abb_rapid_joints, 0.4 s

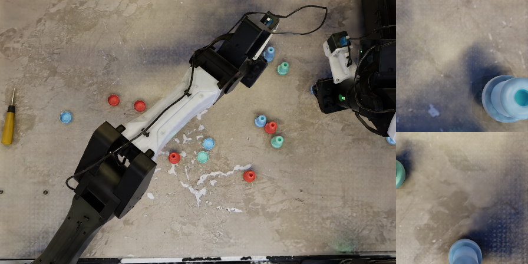R joints 1 99 60 -24 -6 -10, 397 -280 54, 43 10 -90, 21 -98 0, 39. L joints -42 151 129 -29 0 0, 488 -124 14, 46 -40 -79, -67 -75 0, 37. Camera 155 11 752, 21 -1 -98, -2 -100 1
T_ROB_R: MoveAbsJ [0.7,98.8,60.0,-24.2,-5.7,-9.8], vmax, fine, tool0;
T_ROB_R: g_MoveTo 39.5;
T_ROB_L: MoveAbsJ [-41.8,151.3,128.7,-29.3,0.2,-0.4], vmax, fine, tool0;
T_ROB_L: g_MoveTo 36.7;

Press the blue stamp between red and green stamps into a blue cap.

T_ROB_R: MoveAbsJ [1.1,101.8,59.1,-20.4,-5.1,-8.8], vmax, fine, tool0;
T_ROB_R: g_MoveTo 39.8;
T_ROB_L: MoveAbsJ [-41.8,151.4,129.1,-29.4,0.3,-0.4], vmax, fine, tool0;
T_ROB_L: g_MoveTo 37.4;
